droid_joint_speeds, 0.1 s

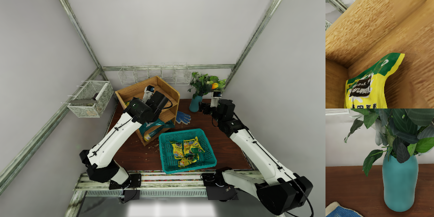R joints 13 70 64 -13 8 8, 405 -245 310, 94 5 -34, 2 -100 -9, 89. L joints -48 94 116 -81 -63 -16, 337 189 393, 78 47 -40, 17 -79 -59, 79. Camera -40 57 789, 65 0 -76, -1 -100 -1

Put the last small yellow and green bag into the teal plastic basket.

[0.00, 0.00, 0.00, 0.00, 0.00, 0.00, 0.00, 0.00, 0.00, -0.01, 0.01, 0.01, 0.00, 0.10]
